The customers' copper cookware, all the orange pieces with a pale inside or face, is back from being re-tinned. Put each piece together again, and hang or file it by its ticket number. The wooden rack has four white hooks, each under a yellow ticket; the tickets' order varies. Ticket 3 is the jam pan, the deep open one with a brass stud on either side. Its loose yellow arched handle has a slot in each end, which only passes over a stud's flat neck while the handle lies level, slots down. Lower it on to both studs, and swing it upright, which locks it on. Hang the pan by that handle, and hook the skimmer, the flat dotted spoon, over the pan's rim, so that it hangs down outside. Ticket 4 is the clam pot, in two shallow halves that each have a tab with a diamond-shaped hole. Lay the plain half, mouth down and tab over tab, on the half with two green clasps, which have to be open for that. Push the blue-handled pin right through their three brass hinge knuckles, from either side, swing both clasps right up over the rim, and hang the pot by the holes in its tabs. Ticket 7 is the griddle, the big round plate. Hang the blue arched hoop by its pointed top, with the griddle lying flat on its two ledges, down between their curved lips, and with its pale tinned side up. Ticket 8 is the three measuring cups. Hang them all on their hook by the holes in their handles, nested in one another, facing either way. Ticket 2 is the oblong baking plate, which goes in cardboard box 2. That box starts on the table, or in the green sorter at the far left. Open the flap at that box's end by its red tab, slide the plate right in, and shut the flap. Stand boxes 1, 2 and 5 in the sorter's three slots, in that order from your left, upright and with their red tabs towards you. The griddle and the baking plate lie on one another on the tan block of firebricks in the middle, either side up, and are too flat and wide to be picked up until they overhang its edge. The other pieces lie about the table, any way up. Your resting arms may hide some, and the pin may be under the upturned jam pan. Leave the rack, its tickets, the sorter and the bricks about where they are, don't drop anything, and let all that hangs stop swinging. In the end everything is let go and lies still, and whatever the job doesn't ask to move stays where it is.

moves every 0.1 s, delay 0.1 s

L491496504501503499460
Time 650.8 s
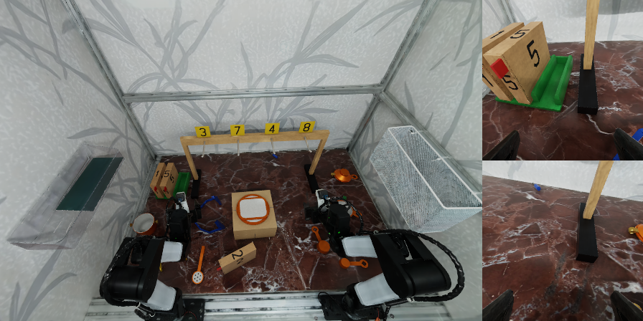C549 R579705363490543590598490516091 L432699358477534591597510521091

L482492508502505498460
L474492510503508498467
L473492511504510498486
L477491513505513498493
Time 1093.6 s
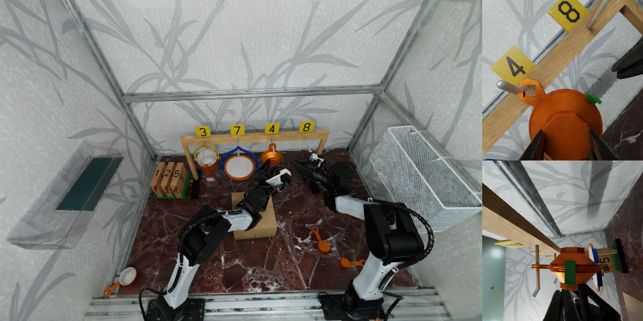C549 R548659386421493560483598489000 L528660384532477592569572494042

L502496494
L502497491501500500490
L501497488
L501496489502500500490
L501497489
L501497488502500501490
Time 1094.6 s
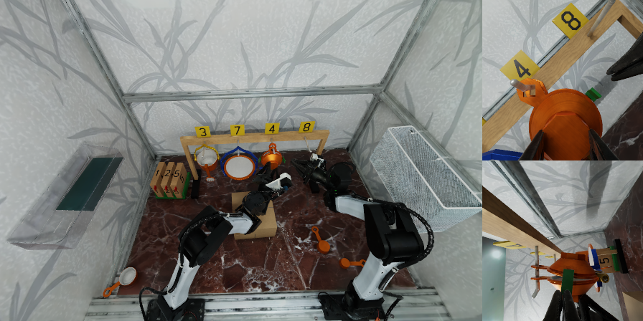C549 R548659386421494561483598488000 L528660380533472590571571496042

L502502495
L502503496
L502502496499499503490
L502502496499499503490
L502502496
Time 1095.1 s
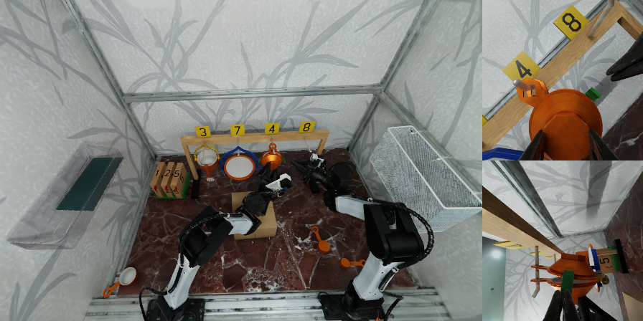C549 R548659386421494561483598488000 L528660379532472590571571497042

L502502497
L502503498
L502503499
L502503500
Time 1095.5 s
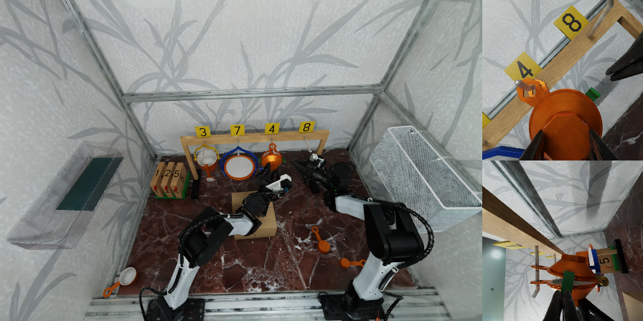C549 R548659386421494561483598488000 L528660378532472591570571498042

L502503500
L502503500
L502503500
L502503500
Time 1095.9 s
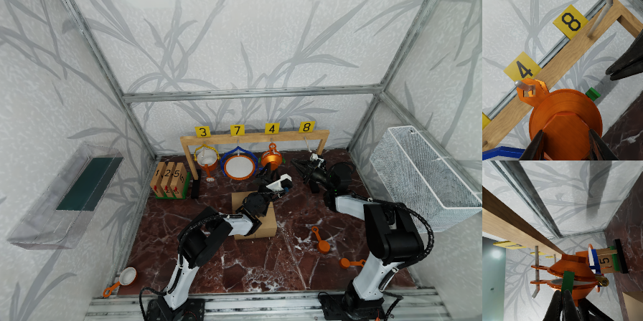C549 R548659386421494561483598488000 L528660378532473591569572497042

L502503500
L502503500
L501503504
L500503508498500500490
L500503508
L499503511
L498503512498500500490
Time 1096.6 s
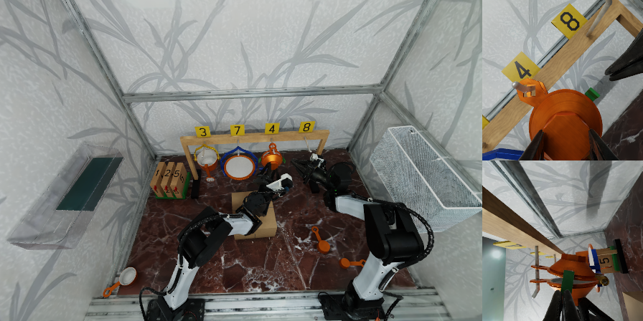C549 R548659386421494561483598488000 L529660379532474591569572497042

L498503514497500499490
L499502514
L499502514
L499502514498501499490
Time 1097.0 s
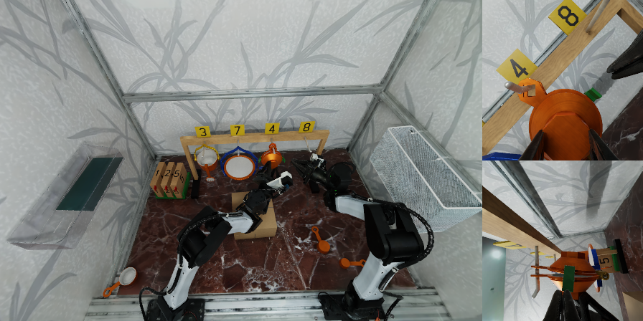C549 R548659386421494561483598488000 L529660381531477592568573495042

L499502511
L499501509
L499501508
L499501508
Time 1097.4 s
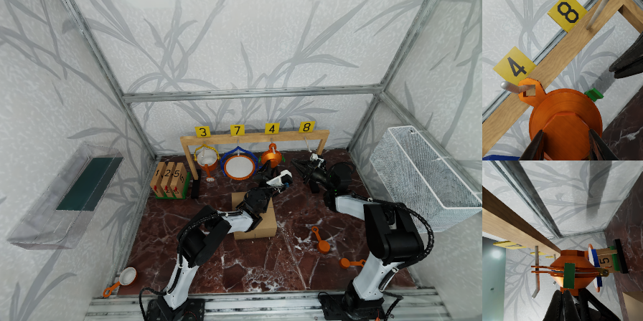C549 R548659386421494561483598488000 L528660382531477592568573495042

L500501508
L500501508
L501501506
L501502505
L501502503
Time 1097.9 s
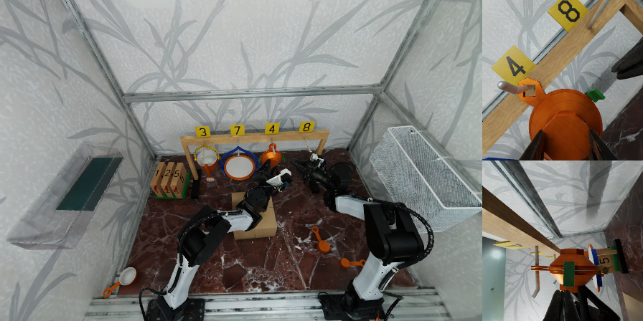C549 R548659386421494561483598488000 L528660384532477592569572494042

hold
hold
hold
hold
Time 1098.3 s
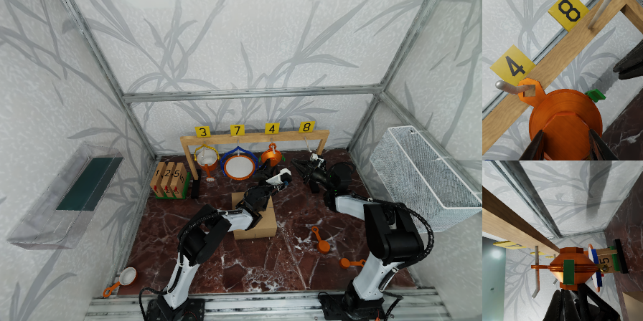C549 R548659386421494561483598488000 L528660384532477592569572494042

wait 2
R497501503
R494502505
R493502507501500500500
R493502507
R491503509
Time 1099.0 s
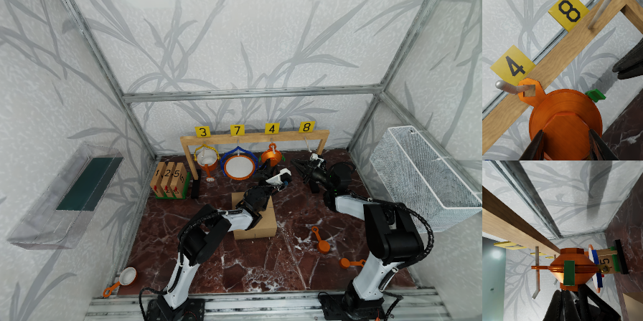C549 R548659387421493561483598489000 L528660384532477592569572494042

R491505510502500500500
R491505511
R491504510
R493502508
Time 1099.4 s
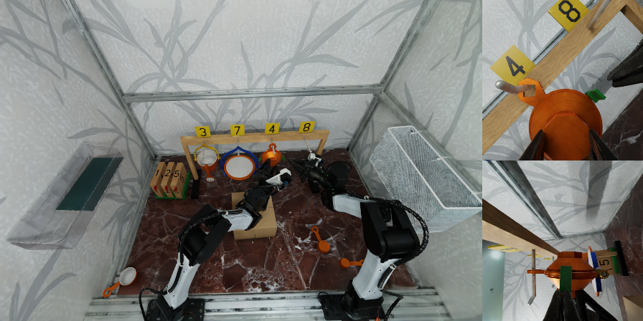C549 R546661389421494561483598488000 L528660384532477592569572494042

R495499506
R496499505
R496500505
R496500504
R496500504
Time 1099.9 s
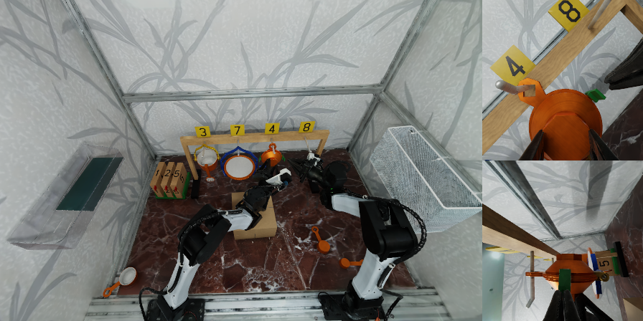C549 R545661389421493561483598489000 L528660384532477592569572494042

R497501503
R498501502
hold
hold
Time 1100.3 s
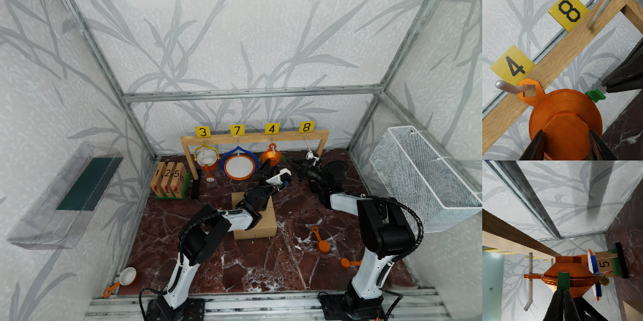C549 R545661390421493561483598490000 L528660384532477592569572494042

hold
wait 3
R497500500
R494500500
R493500500
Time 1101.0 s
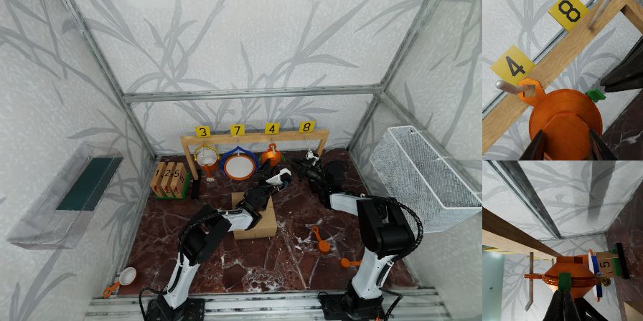C549 R544661390421492561483598491000 L528660384532477592569572494042

R493501500
R495501500
R495502500
R494502500
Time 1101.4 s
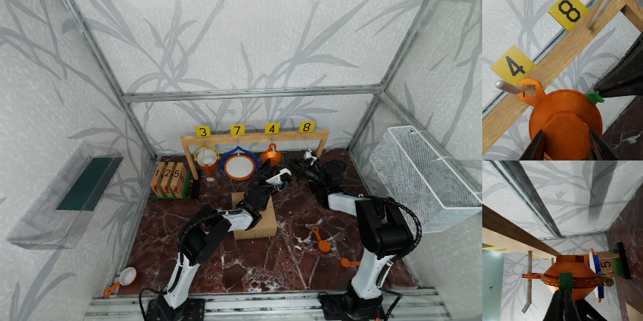C549 R542660390421492561483598491000 L528660384532477592569572494042

R496502500
R497502500
R498502500
R498502500
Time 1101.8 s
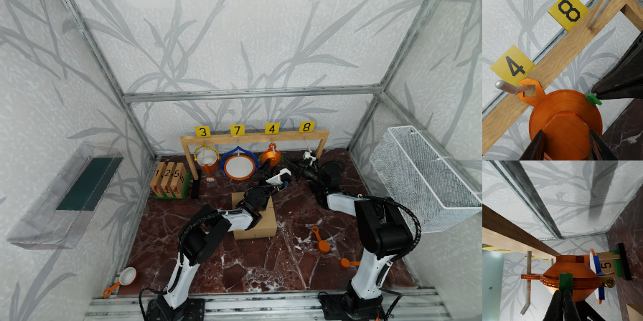C549 R541660390422491562483598492000 L528660384532477592569572494042

R498502499
R498502499
R498502499
R498502499
R498502499
R498502499
R498502499
R498502499
R498501499
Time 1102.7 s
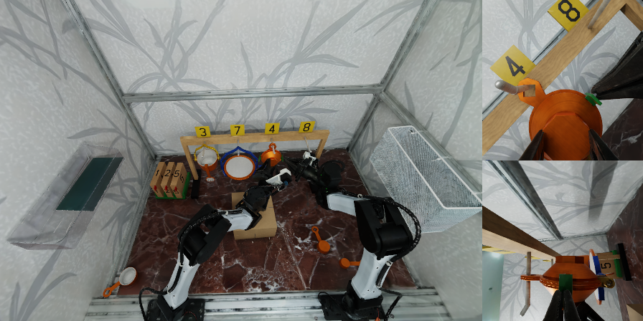C549 R541660390422492562483598491000 L528660384532477592569572494042

R498501499
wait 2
R499498499 L500498500
R499495499 L500495500
R499495499 L500495500
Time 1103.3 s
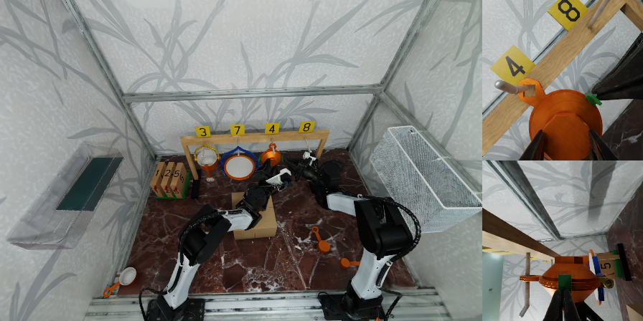C549 R541661390422493562483598490000 L528660384532477592568573495042

R499495499 L500495500
R499494498 L499495500
R499494498 L499495500
R500494498 L500495500
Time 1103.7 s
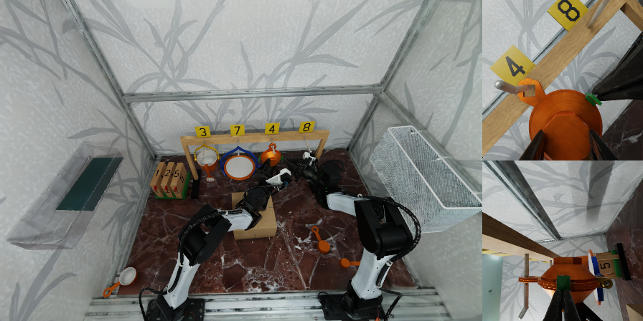C549 R541661391422493562483598489000 L528660384532477592568573495042

R499494498 L500495499
R499494498 L500495499
R500494498 L500495500
R500494498 L499495500
R500494498 L499495500
R500494498 L500495500
R500494498 L500495500
R500494498 L500495500
R500494499 L500495500
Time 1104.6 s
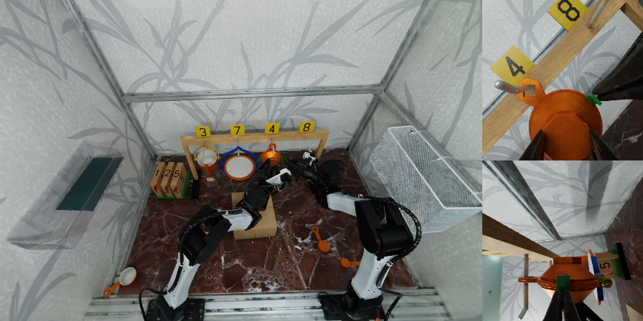C549 R541661390422494562483598488000 L528660384532477592568573495042

R499495499 L500495500
R499495499 L499495500
R500496499 L499495500
R500496499 L500495500
R500496499 L500495499
R499497499 L500495499
R500497499 L499495500
R500498499 L499495500
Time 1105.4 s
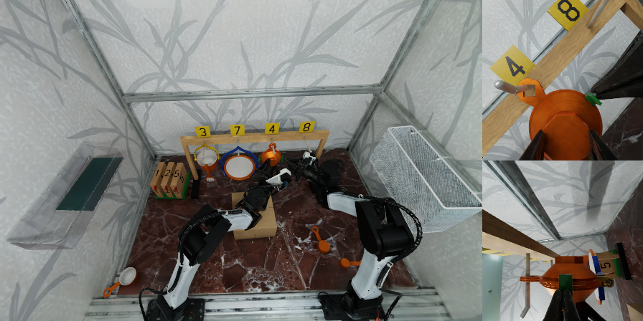C549 R541660390422493562483598489000 L528660384532477592568573495042

R499498499 L499495500
L500495500
L500495499
L500495499
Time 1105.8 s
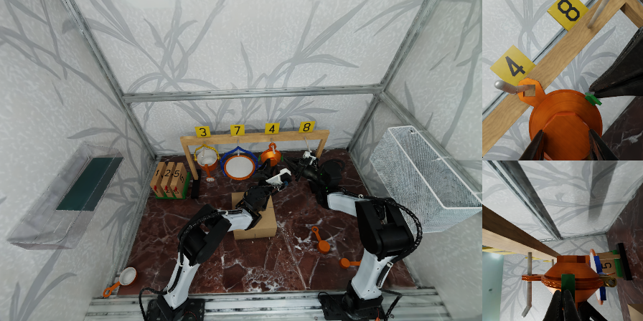C549 R541660390422492562483598490000 L528660384532477592568573495042

L499495500
L499495500
L499495500
R500500498 L501494497
R500498496 L502493494
R500499493 L501493491
R500500490 L501493488
R501505489 L501493485
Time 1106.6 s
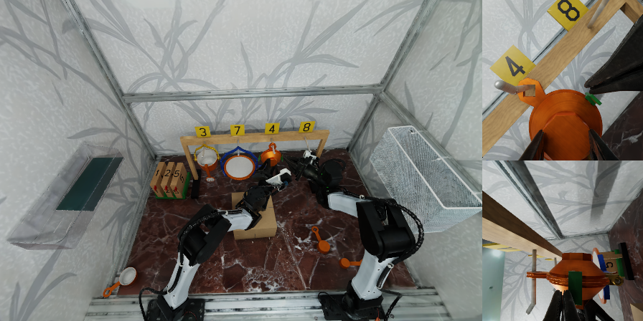C549 R539656388420490559483598493000 L528660384532477592568573494042

R507514493496503500500 L501493483
R512519500495505499500 L501494484
R512519501494506499500 L501494483
R512517500495506500500 L501494482
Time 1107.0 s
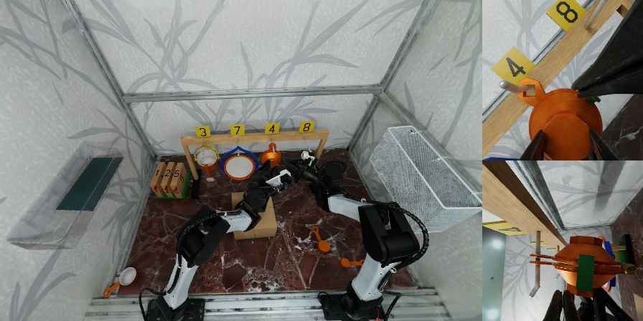C549 R538655384418489557483598494000 L528660382533478592567574493042

R512516500495506500500 L501494482
R512515503495506500500 L501495486
R512515506494506500500 L499496490500498497490
R512516507494506500500 L499496491499498497490
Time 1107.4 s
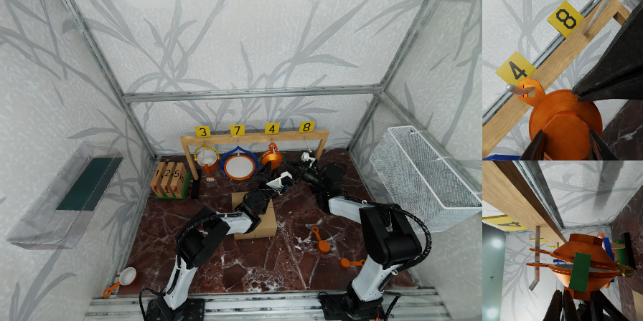C549 R538655382418489556483598495000 L529660380534477591567574493042

R512516507494506500500 L499496492499498497490
R512517508494506500500 L499496492499498497490
R512515508494506500500 L499496492499498497490
R509512507495505500500 L499496492499498497490
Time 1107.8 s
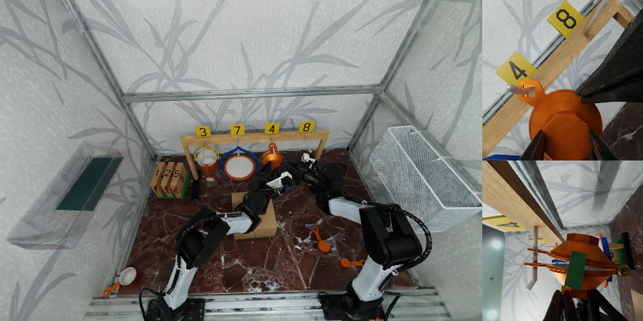C549 R538656382419490558483598494000 L529660380534477591567574493042

R507510506496503500500 L499496492499498497490
R506508505497502500500 L499496492499498497490
R504506503 L499496492499498497490
R501505502 L499496492499498497490
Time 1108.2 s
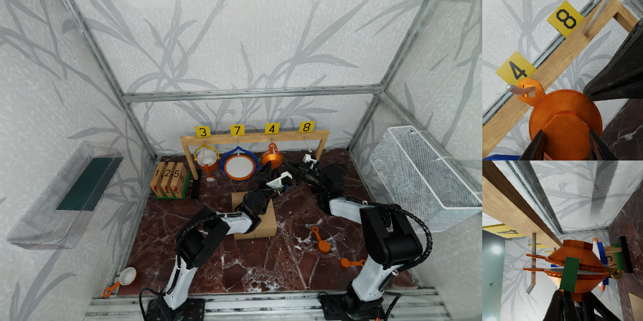C549 R540657383421491561483598492000 L529660380534477591567574493042

R499505501 L499496492499498497490
R499505501 L499496492499498497490
R499504501 L499496492499498497490
R499504501 L499496492499498497490
R499504501 L499496492499498497490
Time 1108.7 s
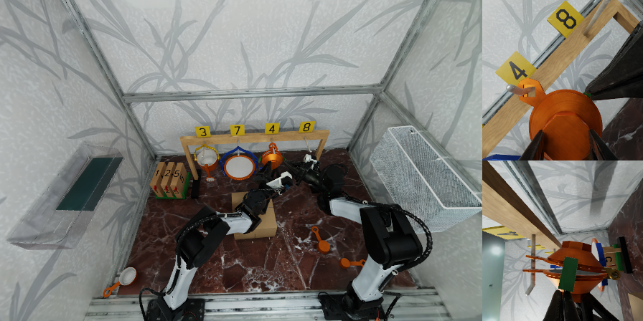C549 R540658383421492561483598491000 L529660380534477591567574493042

R499502500 L499496492499498497490
L499496492499498497490
L499496492
L499496492
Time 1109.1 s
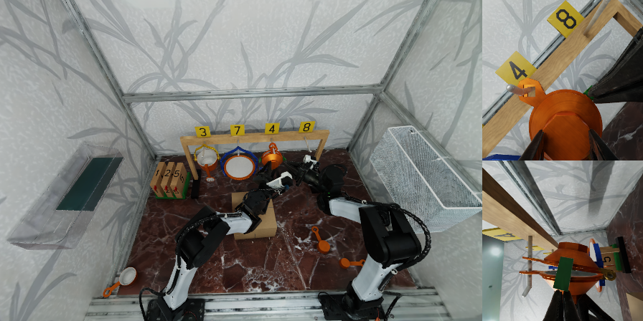C549 R540659384421492561483598491000 L529660380534477591567573493042

L499496492499499497490
L499496492
L499496492
R507500500500501501500 L498498495500499498490
R515502500 L497500499500499499490
R520503500501502502500 L498501501
R521503500 L498503504
R512502504 L499503506
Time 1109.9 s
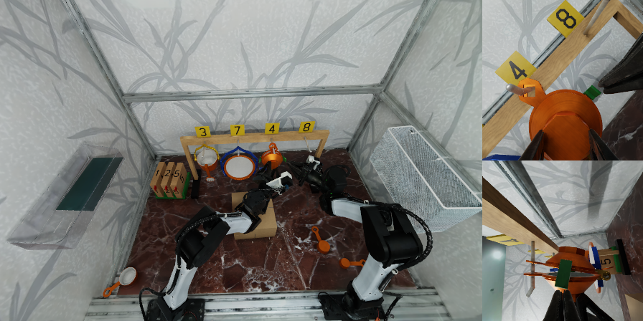C549 R546660385423492564481598490000 L529660381534477591567574494042

R504501508503498500500 L500503507
R500499506503498500500 L500502504
R499494509504498499500 L501501503501499498490
R500490509505499499500 L501501504
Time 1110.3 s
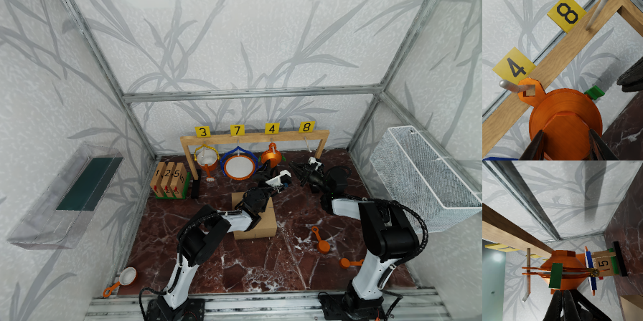C549 R547664386423493563481597488000 L528661383533476591568573495042

R501489511505499499500 L501501505
R501494511504499499500 L500501505
R501497511504499498500 L500501505
R501497511503499498500 L500501506
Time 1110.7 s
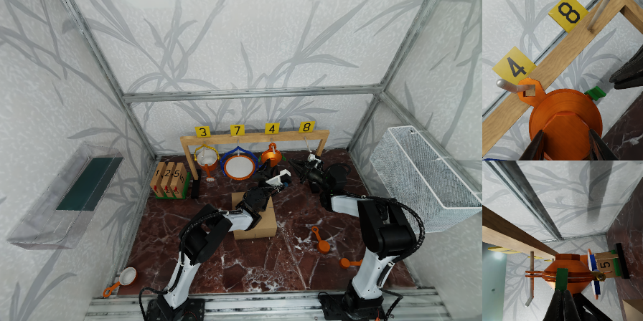C549 R546662389422492562481598490000 L528661384532475591569573496042

R500496509503499498500 L500500505
R501495506503499498500 L501501504
R501496503503500498500 L500501502
R501497502503500498500 L501501502
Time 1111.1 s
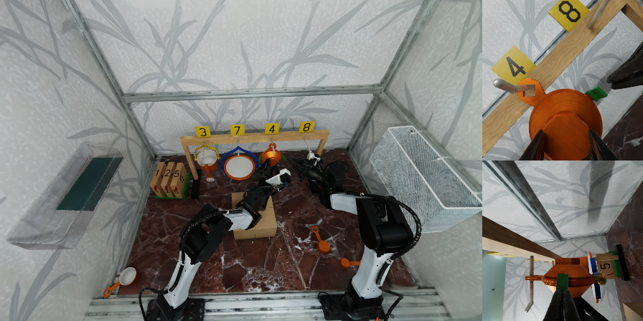C549 R546662391422491562481598490000 L528661385532474591569572496042

R501497502503500498500
R501497502503500498500
R501497502
R500498502
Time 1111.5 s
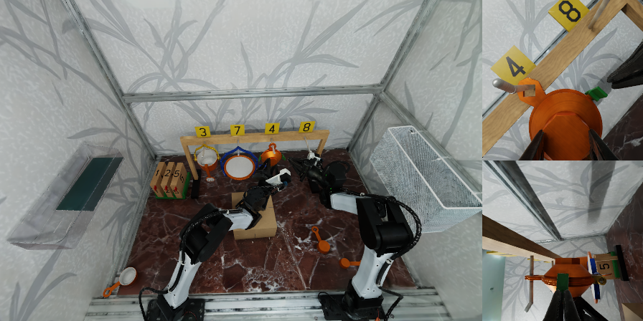C549 R547661391422491562483598492000 L528661385532474591569572496042

hold
hold
hold
hold
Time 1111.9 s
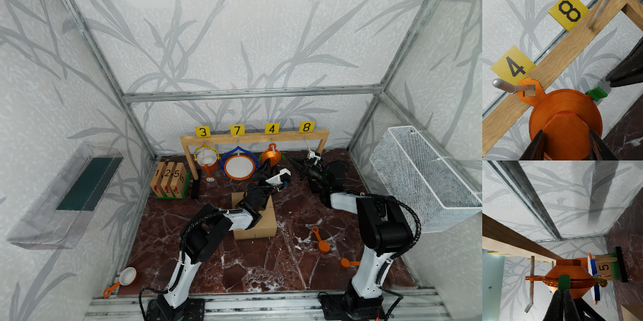C549 R547662392422491562483598493000 L528661385532474591569572496042

hold
R495499499
R491499498500499501500
R491499498
R489499498
R487499497
R488499498
R490499499
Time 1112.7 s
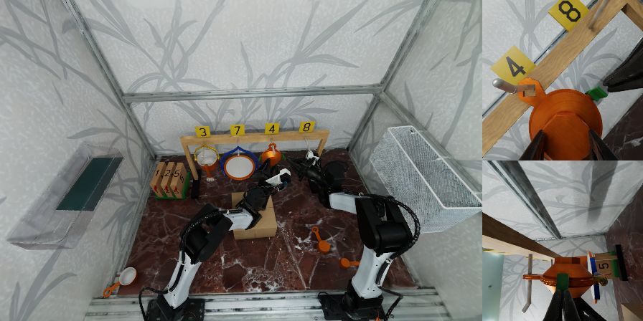C549 R544662391421491560483598492000 L528661385532474591569572496042

R491499499
R491499499
R489499499
R491499499
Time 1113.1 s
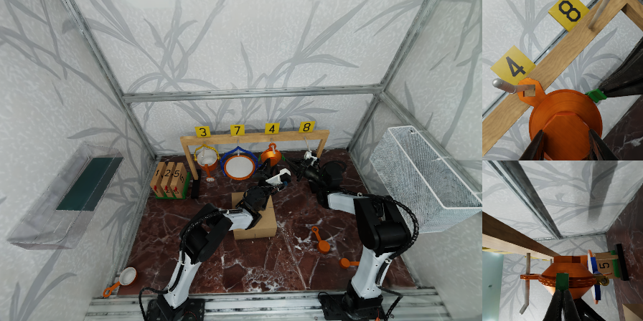C549 R542662391421491561483598492000 L528661385532474591569572496042

R493499499
R495499499
R496499499
R497499499
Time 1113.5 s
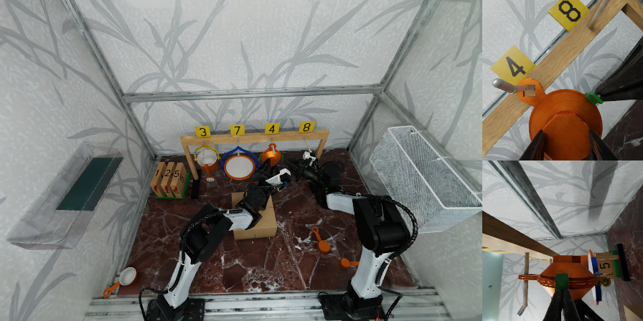C549 R541661391421491561483598493000 L528661385532474591569572496042

R498499499
R498499499
R498500498
R498500498
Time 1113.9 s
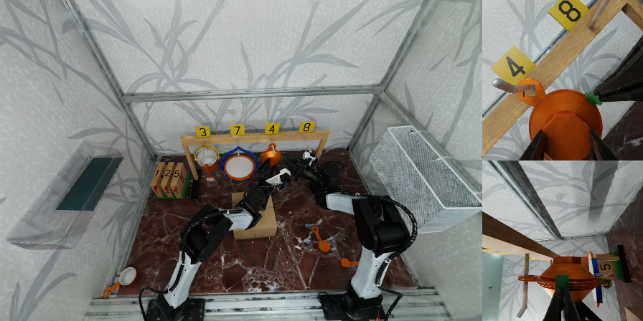C549 R541661391422491562483598493000 L528661385532474591569572496042

R498500498
R498500498
R498500498
R499500498
R499500498
R499500498
R510497492
R521494487
R531495477
R539490472503500501500
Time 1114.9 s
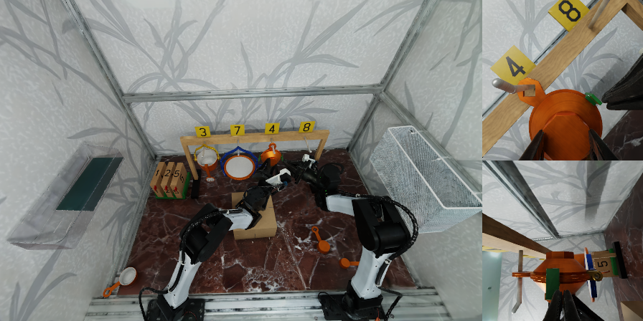C549 R542665387420494560484598489000 L528661385532474591569573496042

R540487473505501501500
R537488472505500501500
R534490471504500501500
R533491471503500501500
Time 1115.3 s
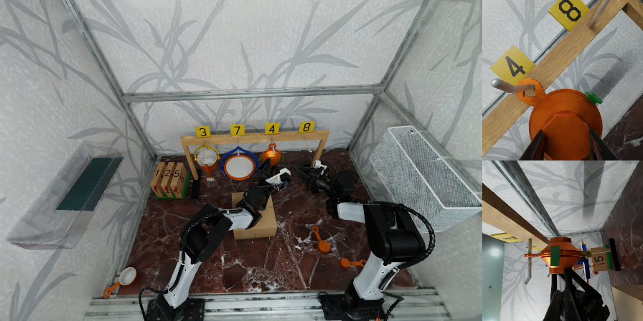C549 R554665379421493561484598490000 L528661385532475591569572496042

R525489480503500501500
R521490484503500501500
R519492486503500501500
R520495485
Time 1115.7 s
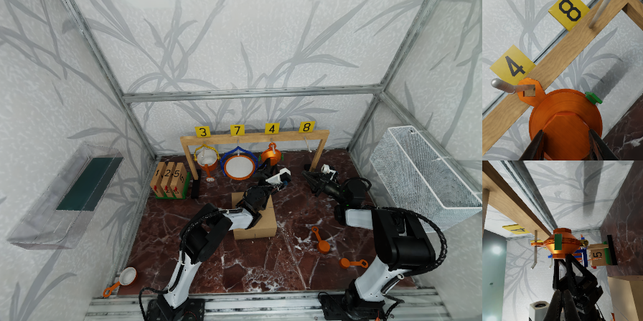C549 R559665373420492560484598491000 L528661385532475591569572496042

R520494488
R517492490
R515491491
R515492491
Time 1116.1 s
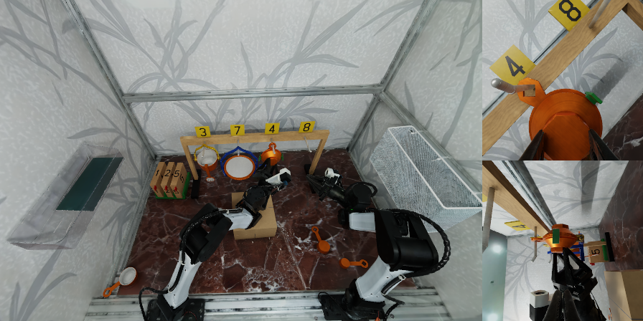C549 R563667370420492560484598492000 L528661385532475591569572496042

R515493492
R515493492
R514493494
R512493496
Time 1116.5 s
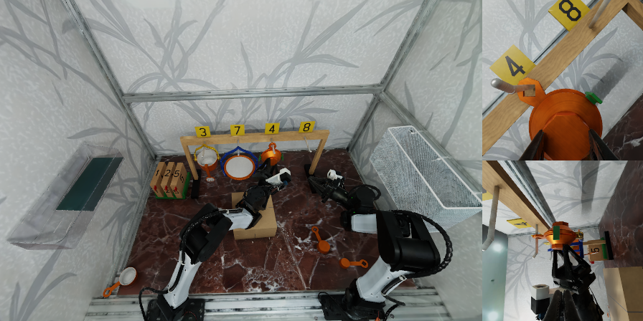C549 R565667368420492560484598492000 L528661385532475591569572496042

R510492497
R509492498
R509493499
R509493499
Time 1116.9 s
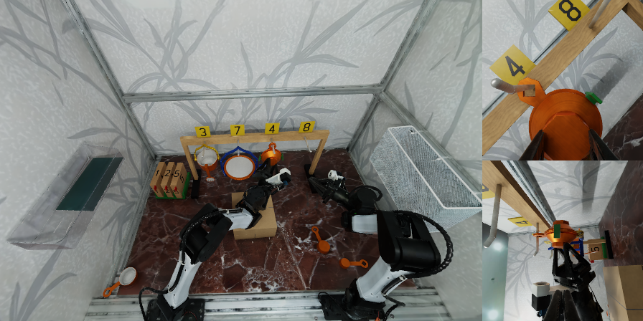C549 R565667368420491559484598493000 L528661385532475591569572496042

R509493499
R508494499
R505496500
R502499500
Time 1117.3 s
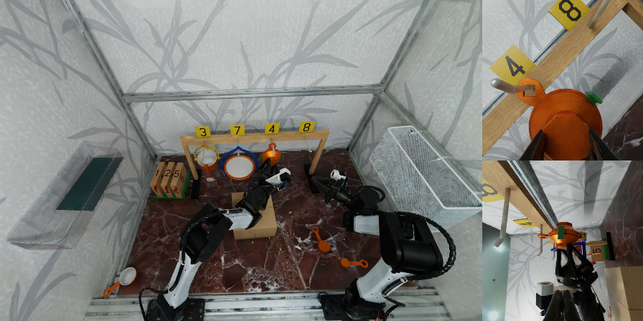C549 R567665368421490561483598494000 L528661385532475591569572496042

hold
hold
L500501500500500500521
L500501500500500500521
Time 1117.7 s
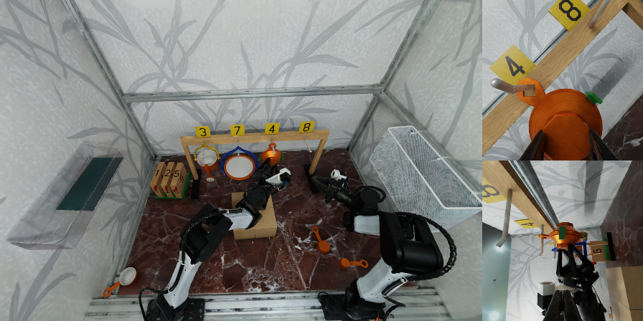C549 R567665368421490561483598493000 L528661385532475591569572496042

L500501500500500500519
L496478496506500494500
L493450494513499487500
L493442494515499485500
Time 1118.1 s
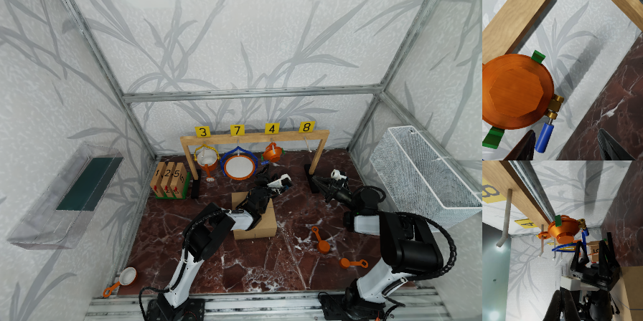C549 R567665368421490561483598493000 L530676387535493594559579484061

L491440487513496479500
L490440480511492473500
L490441480511493474500
L491445485509490470529
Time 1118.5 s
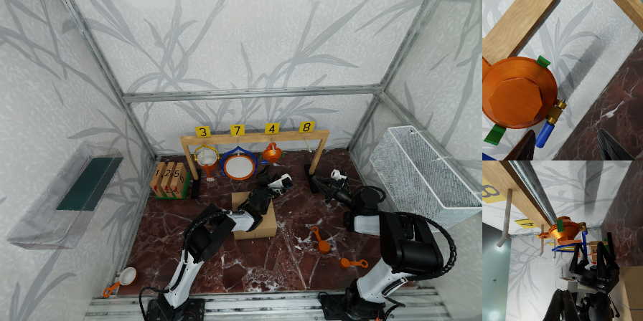C549 R567665368421490561483598493000 L531674384531491595564575486061

L488450493507488468529
L488452497505485464515
L490456499504484463500
L494465498502484463500
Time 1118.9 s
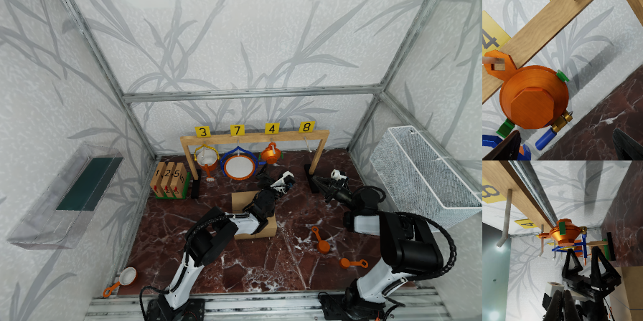C549 R567665368421490561483598493000 L531668383517487598579561494089

L496478498500484465500
L495487499498484467500
L494490499497484467500
L494488499497484467500
